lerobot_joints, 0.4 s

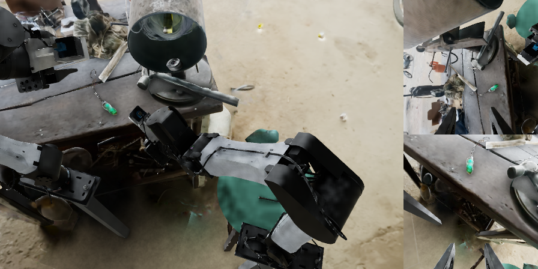R joints 69 91 47 2 6 -5, 167 79 91, 36 66 -66, 92 -37 13, 37. L joints -70 57 95 -93 -37 16, 147 205 365, 73 -22 -65, -68 -37 -63, 40. Camera -151 -154 785, 46 14 -88, 30 -95 0
{"right_j1.pos": 69.5, "right_j2.pos": 91.0, "right_j3.pos": 46.8, "right_j4.pos": 2.4, "right_j5.pos": 6.3, "right_j6.pos": -5.4, "right_grip.pos": 39, "left_j1.pos": -69.6, "left_j2.pos": 56.7, "left_j3.pos": 95.1, "left_j4.pos": -93.2, "left_j5.pos": -36.8, "left_j6.pos": 15.7, "left_grip.pos": 42}

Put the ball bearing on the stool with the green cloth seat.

{"right_j1.pos": 71.7, "right_j2.pos": 63.3, "right_j3.pos": 42.0, "right_j4.pos": -12.9, "right_j5.pos": 15.6, "right_j6.pos": -0.5, "right_grip.pos": 40, "left_j1.pos": -69.6, "left_j2.pos": 56.7, "left_j3.pos": 95.1, "left_j4.pos": -93.2, "left_j5.pos": -36.8, "left_j6.pos": 15.7, "left_grip.pos": 43}
